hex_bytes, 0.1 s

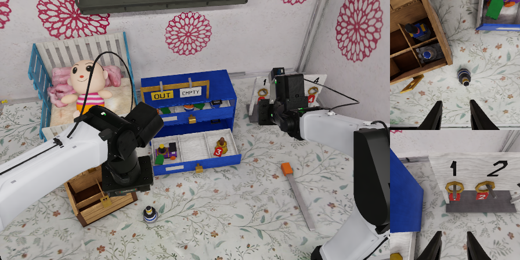R 212 617 617, -5 62 78, 100 0 6, 33. L -143 616 355, -3 99 14, 98 0 20, 37. Camera 745, 0 76 66, 100 0 0

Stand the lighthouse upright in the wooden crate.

800800800800800800A068068668477D47D4814966
